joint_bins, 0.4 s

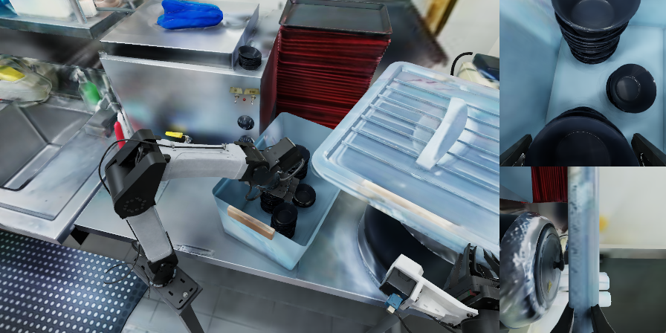R joints -55 43 59 -18 -77 -93, 225 -266 425, 93 36 -1, 0 1 100, 15. L joints -24 91 63 -34 -19 -31, 369 128 118, 54 12 -83, 20 -98 -2, 94. Camera -94 -139 784, 53 41 -74, 61 -79 0

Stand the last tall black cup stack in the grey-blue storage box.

128 128 128 128 128 128 0 126 115 159 83 126 126 255
